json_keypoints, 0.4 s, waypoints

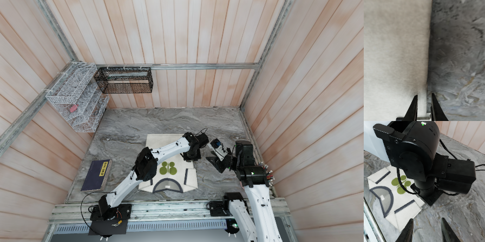R 192 -207 235, 57 59 -58, 72 -70 -1, 37. L 268 -133 21, 2 -6 -100, 4 -100 7, 18. Camera -128 -61 900, 63 -1 -77, -3 -100 -1
{"right": {"points": [123.7, -277.7, 304.2, 171.5, -187.3, 235.3, 212.1, -226.8, 234.9]}, "left": {"points": [265.8, -125.2, 140.4, 269.1, -152.2, 21.9, 267.7, -113.9, 19.4]}}

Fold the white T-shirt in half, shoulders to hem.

{"right": {"points": [123.8, -277.7, 304.4, 171.3, -187.0, 235.5, 212.6, -227.3, 235.1]}, "left": {"points": [264.1, -125.5, 137.5, 267.6, -149.0, 18.6, 266.3, -114.3, 16.8]}}
